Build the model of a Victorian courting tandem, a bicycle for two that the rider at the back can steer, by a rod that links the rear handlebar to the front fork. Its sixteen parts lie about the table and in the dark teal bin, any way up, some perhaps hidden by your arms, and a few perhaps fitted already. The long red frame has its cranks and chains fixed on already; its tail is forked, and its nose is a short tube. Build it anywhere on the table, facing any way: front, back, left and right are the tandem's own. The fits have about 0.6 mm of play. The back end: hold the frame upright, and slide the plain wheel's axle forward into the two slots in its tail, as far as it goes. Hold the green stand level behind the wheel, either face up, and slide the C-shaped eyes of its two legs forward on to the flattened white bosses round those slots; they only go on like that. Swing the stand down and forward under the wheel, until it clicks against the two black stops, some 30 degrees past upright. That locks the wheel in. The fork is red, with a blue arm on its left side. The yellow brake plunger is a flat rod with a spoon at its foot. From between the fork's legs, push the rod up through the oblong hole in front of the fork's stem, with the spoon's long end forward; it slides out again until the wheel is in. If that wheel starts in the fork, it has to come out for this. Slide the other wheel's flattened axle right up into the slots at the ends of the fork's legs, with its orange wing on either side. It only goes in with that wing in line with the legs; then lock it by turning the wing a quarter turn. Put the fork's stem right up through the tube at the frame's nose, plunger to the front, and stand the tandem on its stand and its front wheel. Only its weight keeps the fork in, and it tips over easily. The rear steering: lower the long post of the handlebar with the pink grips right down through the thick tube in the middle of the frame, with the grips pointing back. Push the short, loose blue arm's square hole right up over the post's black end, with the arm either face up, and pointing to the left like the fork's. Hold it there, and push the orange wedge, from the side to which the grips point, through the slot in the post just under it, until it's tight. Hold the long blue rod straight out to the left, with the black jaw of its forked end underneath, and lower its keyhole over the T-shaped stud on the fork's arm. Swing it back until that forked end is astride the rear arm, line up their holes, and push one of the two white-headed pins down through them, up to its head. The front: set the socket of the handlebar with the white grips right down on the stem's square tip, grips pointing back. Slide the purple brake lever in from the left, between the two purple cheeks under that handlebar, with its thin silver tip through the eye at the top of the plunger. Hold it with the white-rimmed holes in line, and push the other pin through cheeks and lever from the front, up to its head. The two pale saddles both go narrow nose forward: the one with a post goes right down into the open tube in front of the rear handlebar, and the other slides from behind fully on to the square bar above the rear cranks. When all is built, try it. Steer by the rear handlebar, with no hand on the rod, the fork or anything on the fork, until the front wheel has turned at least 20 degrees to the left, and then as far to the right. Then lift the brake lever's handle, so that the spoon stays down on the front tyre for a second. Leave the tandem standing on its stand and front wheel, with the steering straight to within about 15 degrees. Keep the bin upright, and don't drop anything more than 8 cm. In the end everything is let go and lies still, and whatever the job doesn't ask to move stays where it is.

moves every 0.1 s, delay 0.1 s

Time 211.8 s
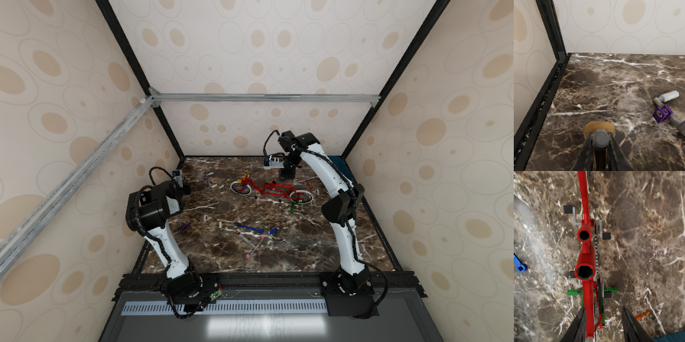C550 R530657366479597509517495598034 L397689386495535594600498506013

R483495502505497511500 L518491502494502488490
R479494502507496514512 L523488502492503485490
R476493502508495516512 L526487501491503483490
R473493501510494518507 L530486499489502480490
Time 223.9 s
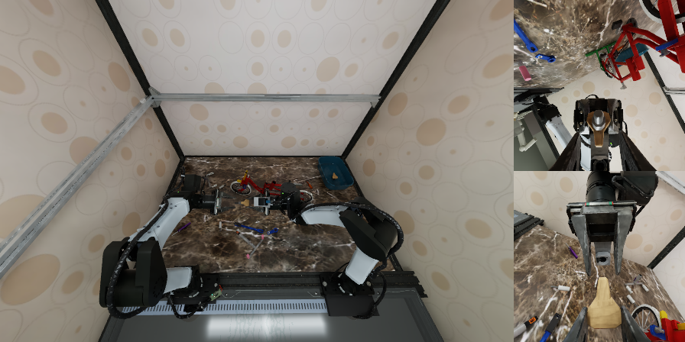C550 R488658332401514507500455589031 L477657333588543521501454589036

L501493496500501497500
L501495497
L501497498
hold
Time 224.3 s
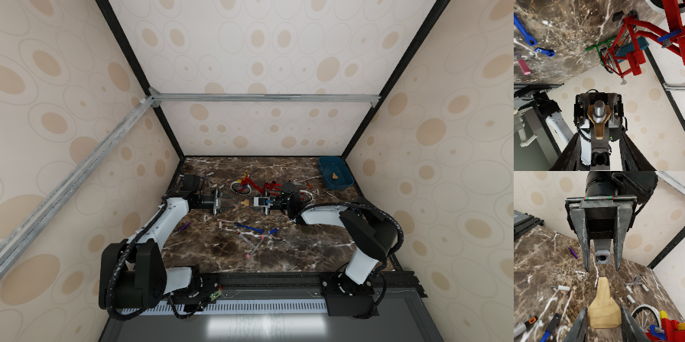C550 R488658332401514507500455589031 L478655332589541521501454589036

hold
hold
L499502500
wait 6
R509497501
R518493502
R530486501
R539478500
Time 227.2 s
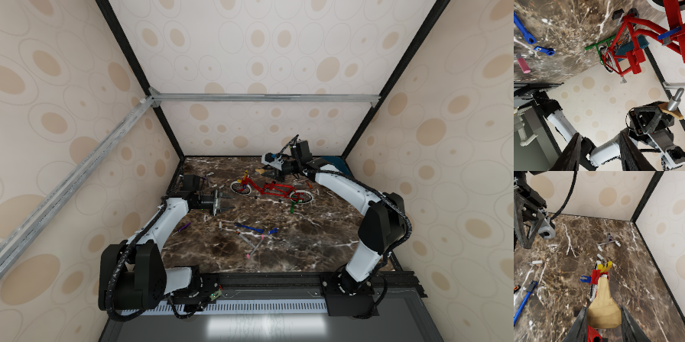C550 R505640364416550521511479597031 L478655331589540521500454589036

R521520505483508477490
R523521501483507477490
R524519497484506478490
R524519494485505479490
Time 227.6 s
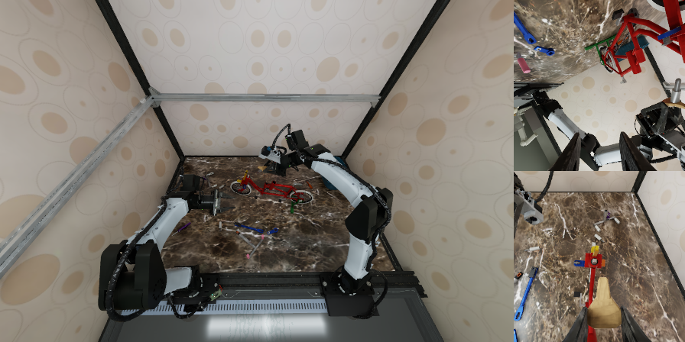C550 R509640368428567520515487598031 L478655331589540521500454589036

R525519490486504481490
R525517488486503482490
R523517487487502484490
R522516488488502485490
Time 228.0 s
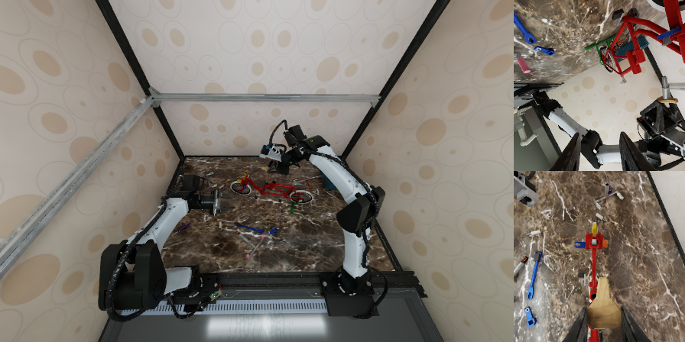C550 R513641366438577516517492598031 L478655331589540521500454589036

R516520489490501488490
R511521492493501491490
R507521495494500494490
R504520496495500496490
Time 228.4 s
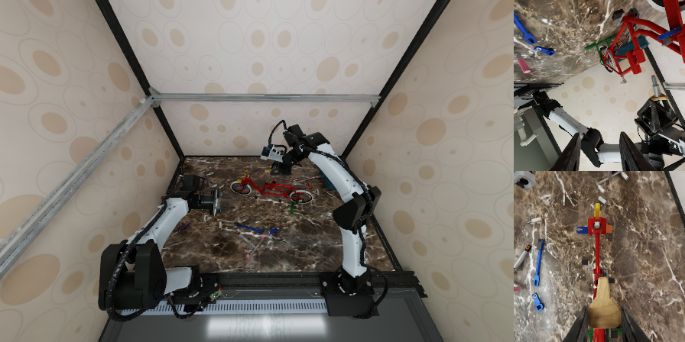C550 R517644365445583513518496598031 L478655331589540521500454589036

R502517497497500497490
R501517498497500498490
R500513499
R500506500
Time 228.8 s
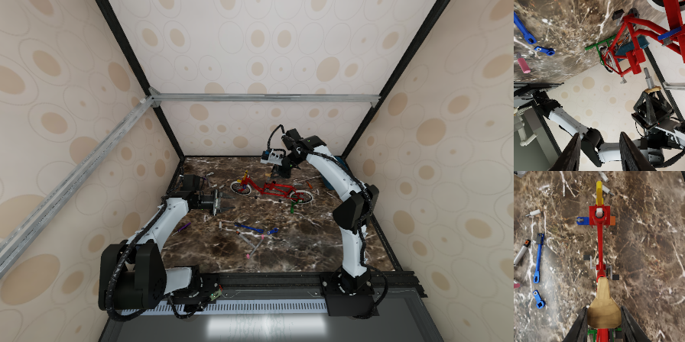C550 R517650364448585510518500598031 L478655331589540521500454589036

R500503499
R501501498
R502500497
R502500497
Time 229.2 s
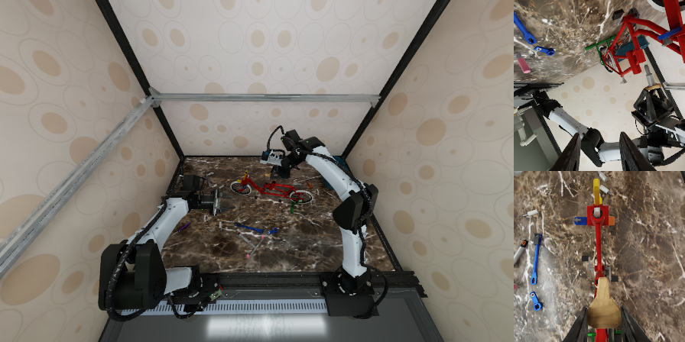C550 R517650365447584510518499598031 L478655331589540521500454589036

R502500497
R502500497
R502500497
R502500497
R502500497
R502500497
R501499498
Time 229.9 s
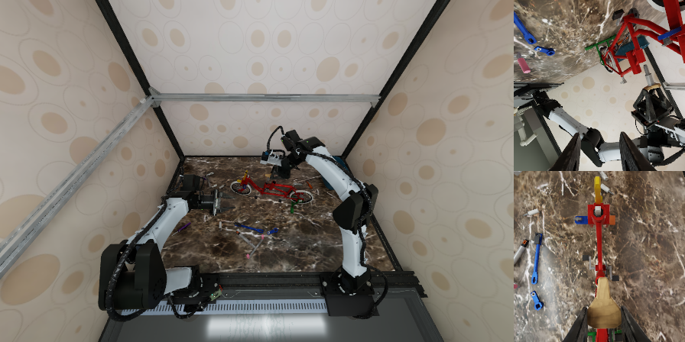C550 R517651364448585509518500598031 L478655331589540521500454589036

R501498499
R500497500
R500496500
R500496500
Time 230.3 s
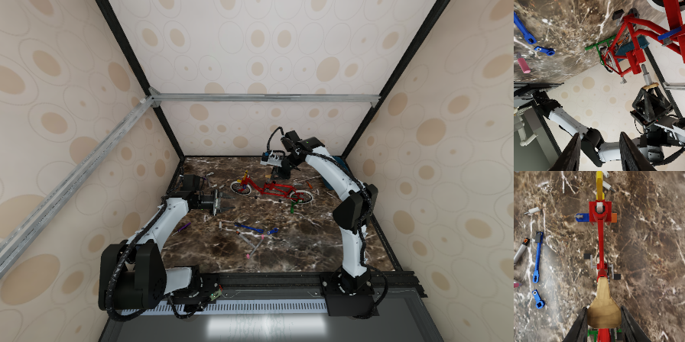C550 R517651364448585509518500598031 L478655331589540521500454589036

R499498500
R499500501
R498503501501500500490
R498506501
R498505502
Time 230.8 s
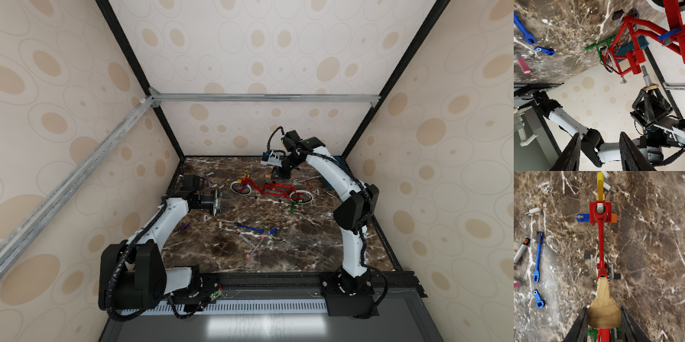C550 R518651364448585509518500598031 L478655331589540521500454589036

R497502503
R497499503
R497499503
R497499503
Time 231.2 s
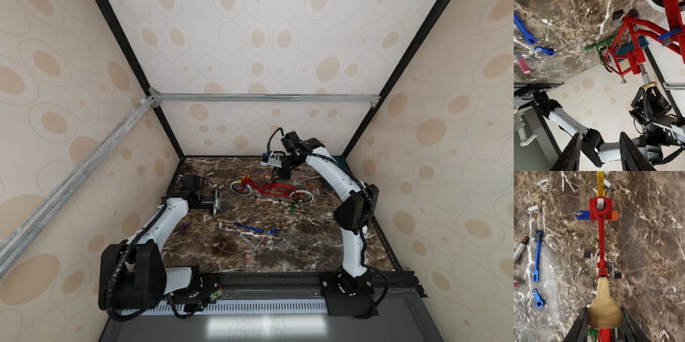C550 R518652364449585509518500598031 L478655331589540521500454589036

R497500502
R498500501
hold
hold
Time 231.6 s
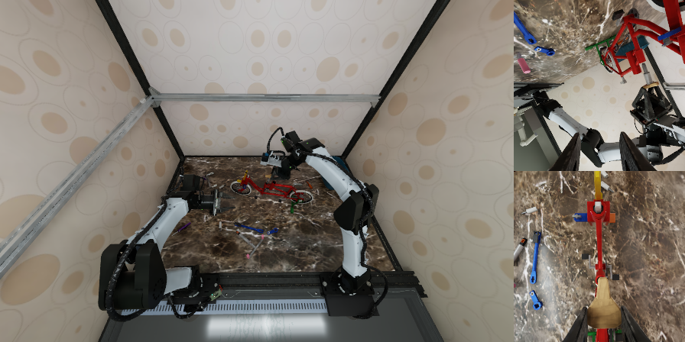C550 R517652364448585510518499598031 L478655331589540521500454589036

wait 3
R500502500
R500503500
R500502500
hold
hold
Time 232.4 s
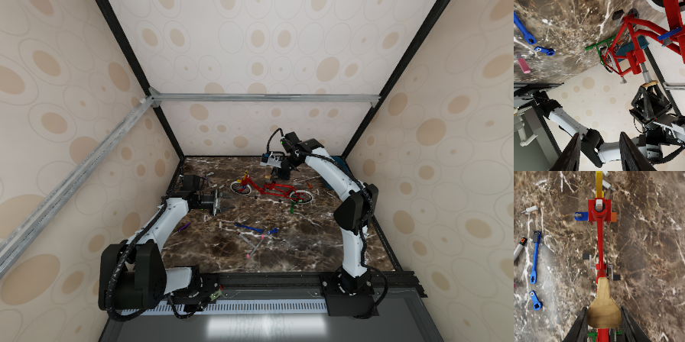C550 R517653364448585510518500598031 L478655331589540521500454589036

hold
R499501500
R498503500
R498503500
R499502501
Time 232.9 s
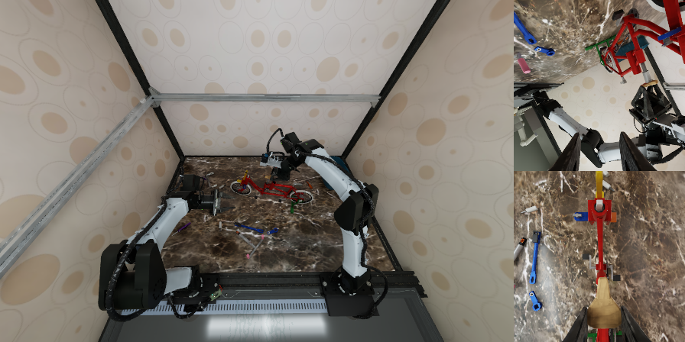C550 R517653364448585510517499598031 L478655331589540521500454589036

hold
hold
hold
R500504501
R499506501
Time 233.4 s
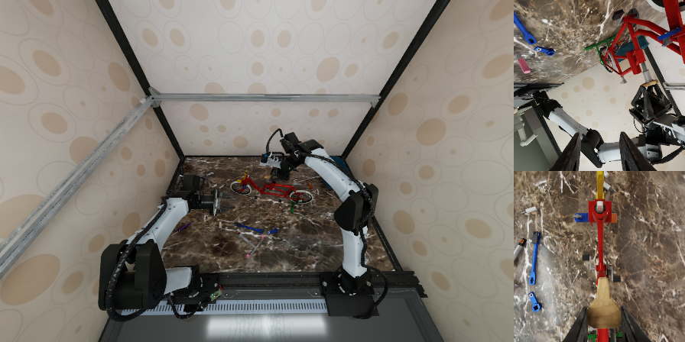C550 R516653364448585510517499598031 L478655331589540521500454589036

R499508501
R499508502
R499508502
R499508502
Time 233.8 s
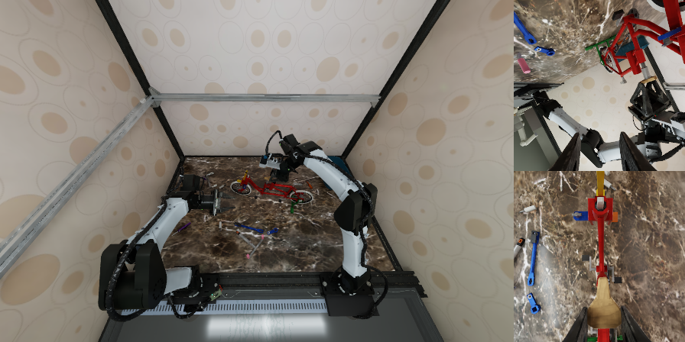C550 R516656364448585510517500598031 L478655331589540521500454589036

R499508502
R499507502
R499505501
R500502501
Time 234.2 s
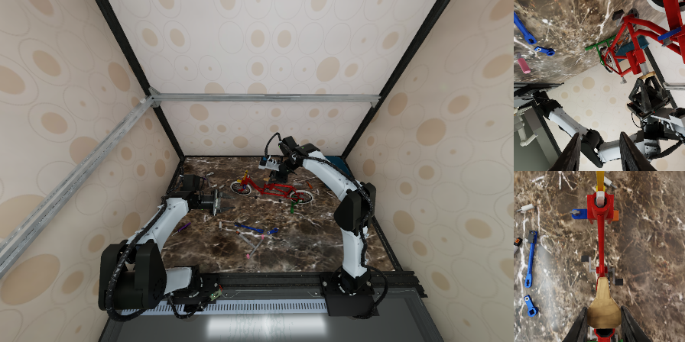C550 R515659364448585509517500598031 L478655331589540521500454589036

hold
hold
hold
R500500501501500499524
R500500501501500499524
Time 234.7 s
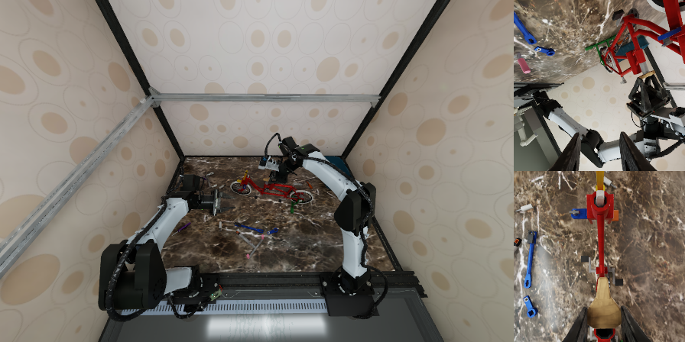C550 R515659364448585510518500598032 L478655331589540521500454589036

R500500501501500499521
hold
hold
hold
